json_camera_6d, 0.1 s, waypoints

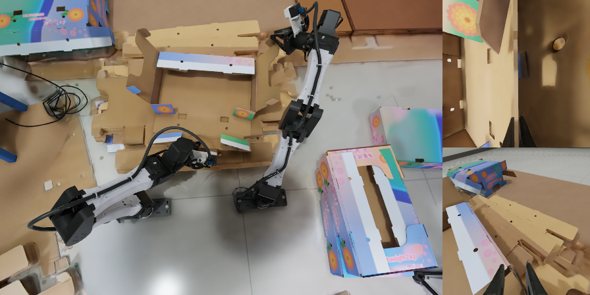R 197 -409 908, -73 -43 52, 66 -65 38, 21. L -87 -12 956, 43 -38 82, -9 88 46, 3. Camera 1017, 3 -36 -93
{"right": {"position": [0.197, -0.409, 0.908], "rotation": [-0.172, -0.623, -0.763, 0.656, -0.650, 0.383], "gripper": 0.021}, "left": {"position": [-0.087, -0.012, 0.956], "rotation": [0.900, 0.268, -0.344, -0.088, 0.885, 0.458], "gripper": 0.003}}

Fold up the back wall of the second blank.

{"right": {"position": [0.196, -0.407, 0.902], "rotation": [-0.179, -0.612, -0.771, 0.655, -0.659, 0.370], "gripper": 0.021}, "left": {"position": [-0.089, -0.012, 0.956], "rotation": [0.903, 0.271, -0.333, -0.097, 0.884, 0.456], "gripper": 0.000}}
